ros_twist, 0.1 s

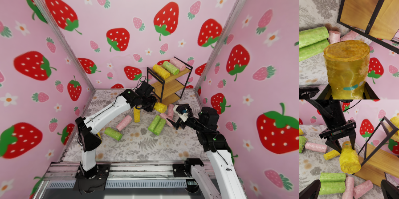R 252 -195 309, 69 66 -31, 73 -60 33, 92. L 348 -94 253, 34 -53 -78, 68 -43 59, 43. Camera -52 -56 799, 64 0 -77, -1 -100 0

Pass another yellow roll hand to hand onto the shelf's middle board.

right_twist: {linear: {x: 0.030, y: 0.034, z: -0.005}, angular: {x: -0.02, y: -0.03, z: 0.01}}
right_gripper: {position: 0.092}
left_twist: {linear: {x: 0.000, y: 0.000, z: 0.000}, angular: {x: 0.00, y: 0.00, z: 0.00}}
left_gripper: {position: 0.016}
